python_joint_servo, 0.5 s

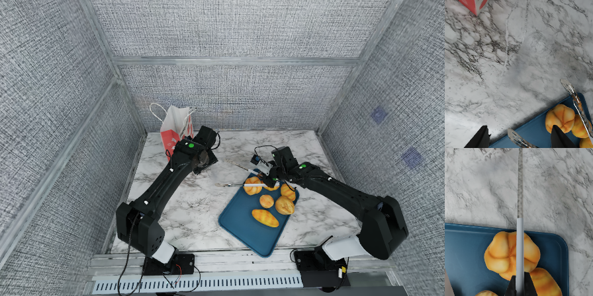R joints 30 85 61 -30 -10 -27, 323 -86 153, 43 45 -79, 83 -54 15, 6. L joints -27 90 89 -64 -8 -58, 339 159 230, 45 -6 -89, 47 -83 30, 56. Camera -116 104 881, 64 -2 -77, -3 -100 1
right.servo_j([0.525, 1.476, 1.072, -0.516, -0.177, -0.471])
right.gripper.move(0.006)
left.servo_j([-0.466, 1.564, 1.559, -1.117, -0.143, -1.008])
left.gripper.move(0.056)

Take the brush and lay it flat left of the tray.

right.servo_j([0.804, 1.351, 1.026, -0.470, 0.140, -0.216])
right.gripper.move(0.000)
left.servo_j([-0.525, 1.676, 1.762, -1.335, -0.034, -1.215])
left.gripper.move(0.055)
